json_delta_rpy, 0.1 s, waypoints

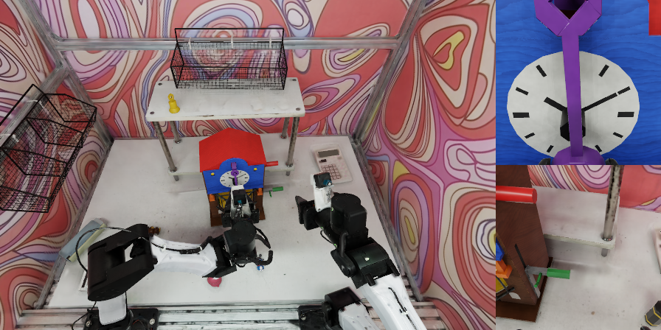R 260 -232 256, 88 24 -41, 26 -97 0, 61. L 296 -31 223, 99 13 0, 13 -99 0, 29. Camera -123 -58 873, 63 -1 -78, -2 -100 -1

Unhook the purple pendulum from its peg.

{"right": {"position": {"x": 0.1, "y": 0.0, "z": 0.3}, "rotation": {"roll": -0.2, "pitch": -0.4, "yaw": -0.6}}, "left": {"position": {"x": -14.1, "y": 0.3, "z": 7.8}, "rotation": {"roll": 0.0, "pitch": -0.2, "yaw": -0.5}, "grip": 0.00}}
